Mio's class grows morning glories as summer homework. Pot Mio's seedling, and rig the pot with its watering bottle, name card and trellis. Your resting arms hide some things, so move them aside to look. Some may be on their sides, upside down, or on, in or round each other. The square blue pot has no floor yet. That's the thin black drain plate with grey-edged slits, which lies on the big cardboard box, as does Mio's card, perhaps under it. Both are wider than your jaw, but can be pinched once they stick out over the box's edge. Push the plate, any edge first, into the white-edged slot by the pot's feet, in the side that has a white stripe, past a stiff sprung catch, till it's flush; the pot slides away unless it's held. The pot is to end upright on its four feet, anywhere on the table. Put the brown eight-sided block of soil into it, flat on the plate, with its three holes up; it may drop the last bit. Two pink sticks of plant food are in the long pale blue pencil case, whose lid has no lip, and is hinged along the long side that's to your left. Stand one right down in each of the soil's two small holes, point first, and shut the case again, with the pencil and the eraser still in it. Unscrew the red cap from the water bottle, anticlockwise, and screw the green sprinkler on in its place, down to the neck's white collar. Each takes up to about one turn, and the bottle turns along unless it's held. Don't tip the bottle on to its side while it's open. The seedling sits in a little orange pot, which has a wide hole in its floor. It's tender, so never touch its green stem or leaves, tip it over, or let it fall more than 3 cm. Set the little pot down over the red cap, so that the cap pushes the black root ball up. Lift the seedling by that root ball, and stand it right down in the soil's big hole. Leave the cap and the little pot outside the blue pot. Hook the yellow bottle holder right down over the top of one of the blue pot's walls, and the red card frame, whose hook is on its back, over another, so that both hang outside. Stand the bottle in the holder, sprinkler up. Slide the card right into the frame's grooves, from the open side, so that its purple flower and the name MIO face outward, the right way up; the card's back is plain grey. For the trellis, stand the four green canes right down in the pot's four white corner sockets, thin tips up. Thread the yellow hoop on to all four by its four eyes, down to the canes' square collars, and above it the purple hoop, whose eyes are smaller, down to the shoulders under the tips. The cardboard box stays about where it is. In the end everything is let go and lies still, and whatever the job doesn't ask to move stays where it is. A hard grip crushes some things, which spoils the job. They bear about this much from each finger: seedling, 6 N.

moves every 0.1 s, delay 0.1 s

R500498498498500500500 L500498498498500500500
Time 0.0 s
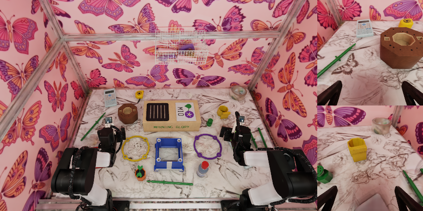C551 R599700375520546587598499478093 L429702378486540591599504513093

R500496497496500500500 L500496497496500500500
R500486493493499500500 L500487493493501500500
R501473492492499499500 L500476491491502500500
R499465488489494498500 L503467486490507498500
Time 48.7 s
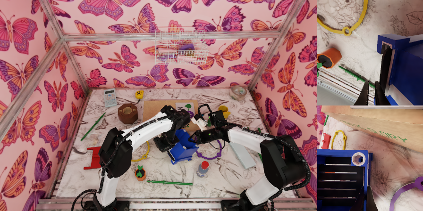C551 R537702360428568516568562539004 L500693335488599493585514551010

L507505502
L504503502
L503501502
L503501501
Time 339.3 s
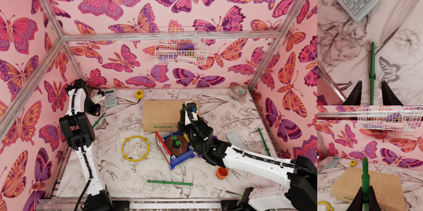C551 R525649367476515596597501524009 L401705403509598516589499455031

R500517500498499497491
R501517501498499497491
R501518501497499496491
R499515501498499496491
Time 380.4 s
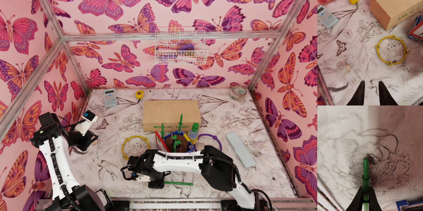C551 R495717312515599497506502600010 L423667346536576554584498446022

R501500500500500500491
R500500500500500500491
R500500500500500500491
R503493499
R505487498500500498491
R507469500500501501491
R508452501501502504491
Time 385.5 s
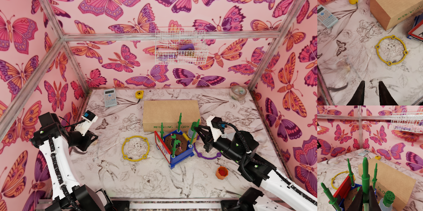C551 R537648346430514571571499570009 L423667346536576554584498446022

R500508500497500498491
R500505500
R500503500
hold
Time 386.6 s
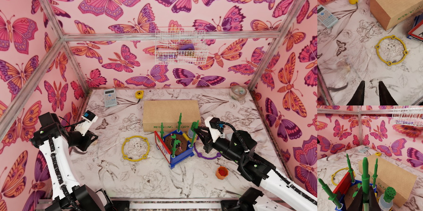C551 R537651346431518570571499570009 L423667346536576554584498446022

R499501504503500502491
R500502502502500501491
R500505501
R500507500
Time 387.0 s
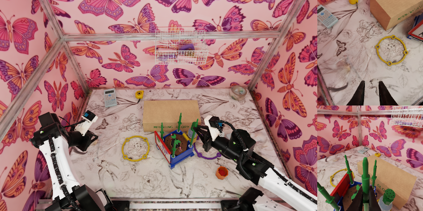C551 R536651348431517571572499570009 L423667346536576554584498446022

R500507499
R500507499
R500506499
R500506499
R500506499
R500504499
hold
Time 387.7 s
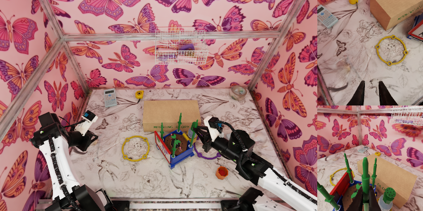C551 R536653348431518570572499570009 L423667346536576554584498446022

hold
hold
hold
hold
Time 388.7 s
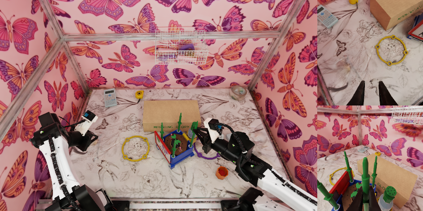C551 R536655347431517570571499570009 L423667346536576554584498446022

R496516501503496501491
R497523502503497501491
R498522502504499502491
R499519503503500502491
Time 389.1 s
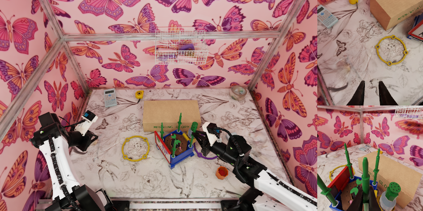C551 R536661347429516569569498572009 L423667346536576554584498446022

R500514503502500502491
R500510502500500501491
R501507502499501500491
R501503501
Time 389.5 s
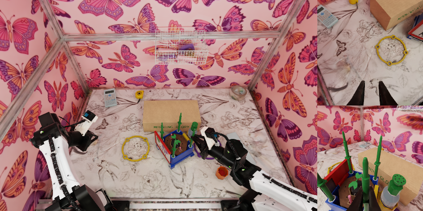C551 R536669347429517568569498572009 L423667346536576554584498446022

R500502502
R500503502
R501502502
R501502502
R501502502
R501502501
R501502501
hold
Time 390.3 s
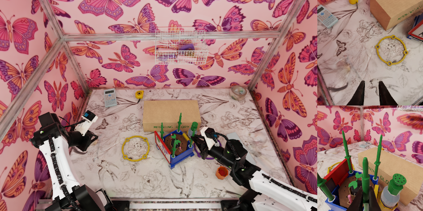C551 R536669347429517568569498572009 L423667346536576554584498446022

hold
R500501501499500500514 L502504504501501500520
R500501501499500500514 L503508508502502501520
R500501500499500500512 L507520517505504502511
L511528526508506503500
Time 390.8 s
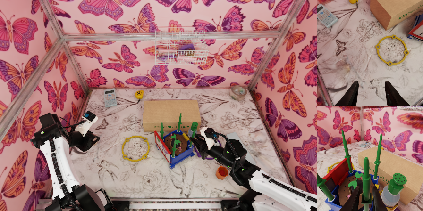C551 R536670347429517568569498572021 L424669347536576553584498446042

R505502495498499499500 L517540536511508502500
R509505490497499498500 L519545544514508503500
R519510479494499496500 L522551547515509501500
R524519470491498494500 L523552549515509500500
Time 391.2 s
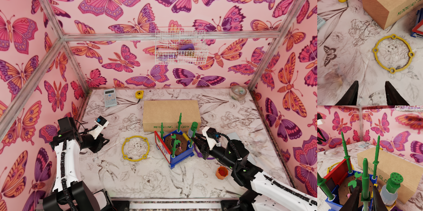C551 R537669347430517569570498572022 L430683352541575553579499439042

R530528477485503492500 L522546542512508499500
R533537488480509490500 L522539536510507499500
R537550500472516486500 L517525525508505498500
R542552505468521485500 L514519515504504498500
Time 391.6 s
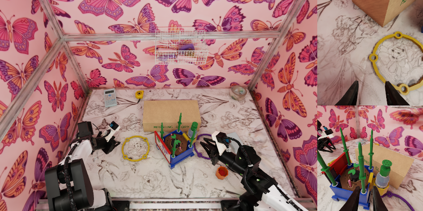C551 R546669341433520572573500568022 L439703360547572550573499432042

R528525507480515491500 L509509508502502498500
R512500506493507498500 L508504503500502498500
R502492502 L506501501
R499489502 L506501501
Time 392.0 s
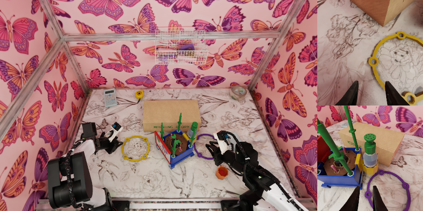C551 R555680343448543574583506555022 L441708363549571550572499431042

R499489502 L506501501
R499489501 L506501501
R499489501 L506501501
R499490501 L506501501
R499492501 L505501501
R499496500 L503500501
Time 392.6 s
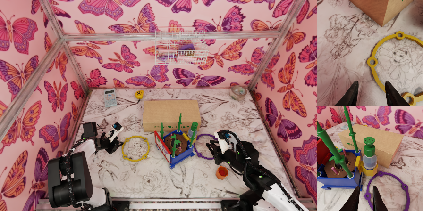C551 R555678343448541575583506555022 L442709363549572549572498431042

L502499501
L502499501
hold
hold
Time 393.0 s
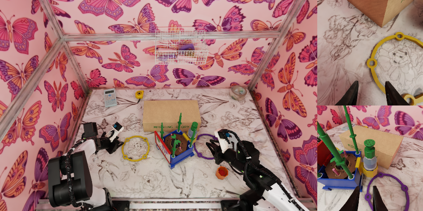C551 R555677343447541575583506555022 L442709363550571549572498430042

hold
hold
hold
R518520502488510494500 L501503504501500500500
R536539504475519488500 L503505509503500501500
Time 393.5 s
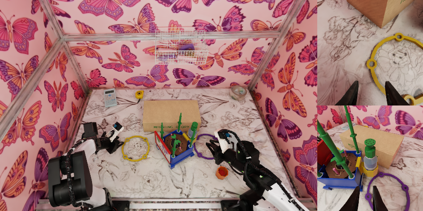C551 R555678343448542574583507555022 L442709363550571550571498430042

R547548509469526485500 L507510515504500501500
R551551510467528484500 L509513520505499501500
R551549508469527485500 L509515521504498501500
R551544508471527485500 L507515520503497502500
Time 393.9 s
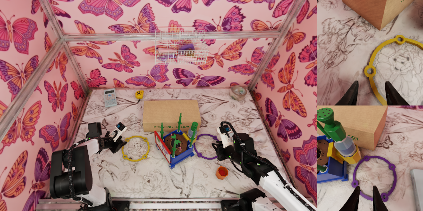C551 R567689347470568567594509532022 L447713366553569549570498428042

R545537507475524487500 L504512517502497503500
R538532505478521488500 L502511514501497503500
R524518502487513493500 L498507509500497503500
R512509500494507497500 L496505505499497502500
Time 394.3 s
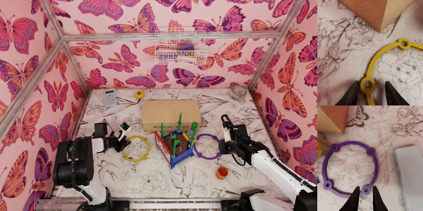C551 R579700351492586551600504509022 L451718369554569548569496428042

R506504496498503498500 L494501504500497503500
R504503496498502498500 L494501504500497503500
R504504496498502498500 L494501504501497503500
R504503496498502498500 L494501504501498503500
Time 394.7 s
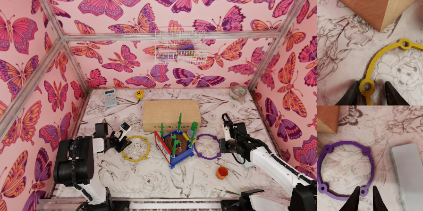C551 R580701352494587549600504505022 L451718369554569548570495428042

R504504495498502498500 L494501503501498503500
R504504495498501498500 L494502503500498503500
R504504495498501498500 L495501503500498503500
R503504496 L496501502
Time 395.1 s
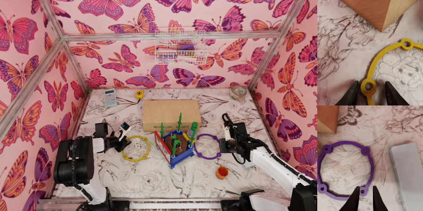C551 R581701352495587549600503504022 L450718369553569549570496429042

R502503497 L496501502
R501502497 L497500501
R500502498 L498500501
R500502498
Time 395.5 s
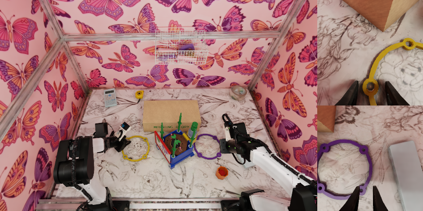C551 R581702351496588548600502504022 L450718370552570549571497429042

R500502499
R500502499
R499502499
R499502499
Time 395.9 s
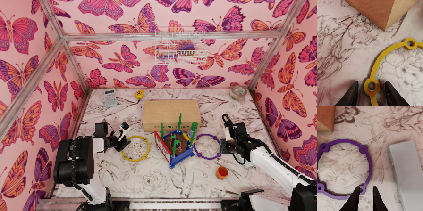C551 R581702351496588548600502504022 L449718370551570550571498430042

R499502499
hold
hold
hold
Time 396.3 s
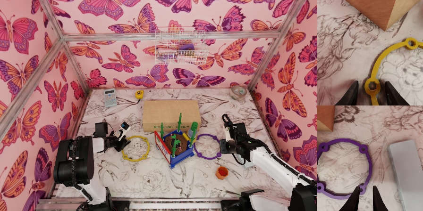C551 R581702351496588547600502504022 L449718370551570550571498430042

hold
hold
R504503501498502499500 L501500499500500500460
R508506501496504497500 L501500499500500500460
R506505502496503498500 L501500499500500499479
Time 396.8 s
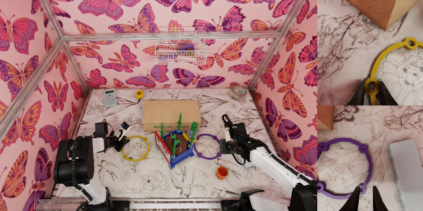C551 R582703351497588546600502503022 L449718370551570550571498430023

R504501503498502499500 L501500499500500499478
R503496504 L501500499500500499478
R502494504
R502494504 L501495496498500499490
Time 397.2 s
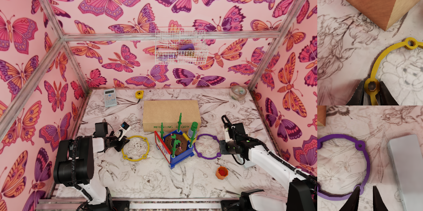C551 R582705350498590544600501502022 L449718370551570550571498430023

R501494504 L502490493497500499490
R501494504 L502473488494500499490
R501495504 L502457486493501499490
R501496503 L502433490494501499490
L502421490494501499490
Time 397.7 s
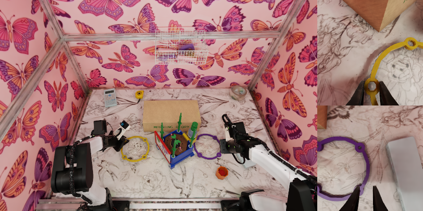C551 R583704351499590544600501501022 L450711367551573546572494430023

L503416488494501499490
L503416486494501499490
L504417485494501499490
L504417485495500499490
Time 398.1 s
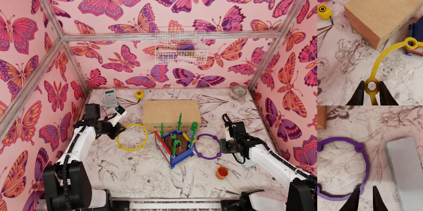C551 R583703351499590544600501501022 L449682369551572546572494430023

L510422488498496501490
L516428491500493503490
L530444495504484505490
L537453500509475506490
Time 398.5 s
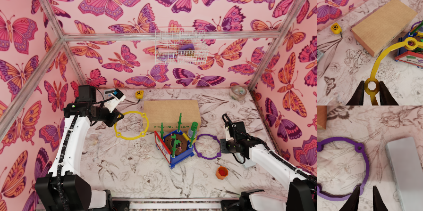C551 R583703351499590544600501501022 L453657368548573549573497432023

L546468497509469504490
L545474500511465501490
L545482500509462498490
L547487498508461497490
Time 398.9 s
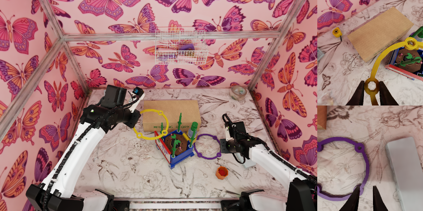C551 R583703351499590544600501501022 L473649361535574558583504444023

L545490499507464496490
L543491500506468494490
L530493503505476491490
L521496504505483489490
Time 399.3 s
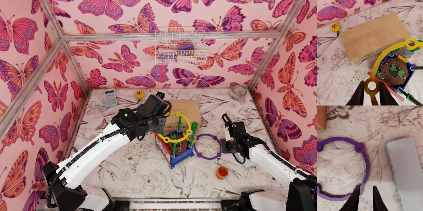C551 R583703351499590544600501501022 L493651355521574564593504464023

L510499507505489490490
L507503508506493492490
L504504506505496496490
L501498504504497497490
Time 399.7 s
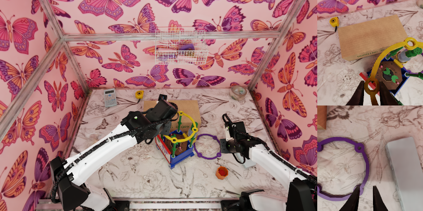C551 R583703351499590544600501501022 L497655355519573566596498474023

L498495502503498499490
L498493502504498499490
L498493502504499499490
L498493502504499499490
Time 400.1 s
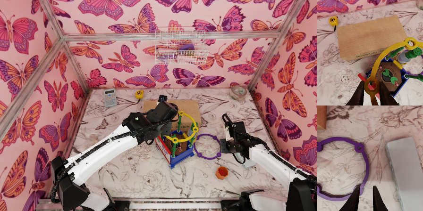C551 R583703351499590544600501501022 L497656355519573566597497474023

L499492502504499499490
L499491503504499499490
L499491503504499499490
L499492502504499499490
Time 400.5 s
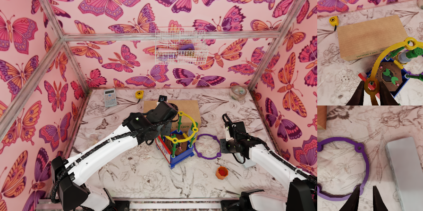C551 R583703351499590544600501501022 L497656355519573566597498475024

L500492502503499499490
L501495501
L501499501
hold
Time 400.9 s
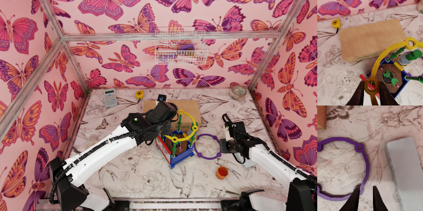C551 R583703351499590544600501501022 L496654355519571568597498476024

hold
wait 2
L502503501501500499490
L503505501
L502510500
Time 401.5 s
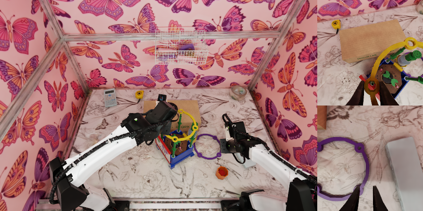C551 R583703351499590544600501501022 L497654356519570569597497476024

L501513500
L500515500
L499513500
L499513500
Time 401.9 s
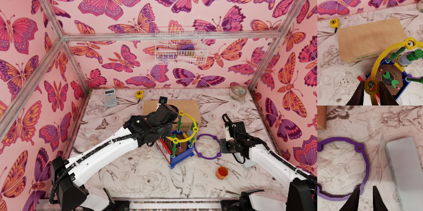C551 R583703351499590544600501501022 L498658356519570568597498475024

L499512499
L499512500
L499512500
L499514501501500498490
